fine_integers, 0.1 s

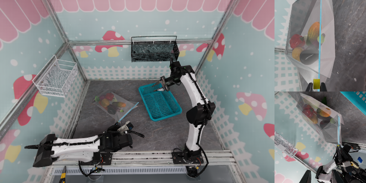R 373 -90 293, -1 83 -56, -67 -42 -61, 29. L 182 164 147, 89 4 -45, -39 -44 -81, 10. Camera -132 34 876, 63 -1 -77, -1 -100 0
37263,-8997,29284,-20502,7813,4299,2871,18151,16405,14714,-19448,11798,-11619,1003

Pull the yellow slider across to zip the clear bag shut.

37209,-8967,29368,-20399,7793,4410,2906,20296,16862,11414,-18568,10746,-12051,0
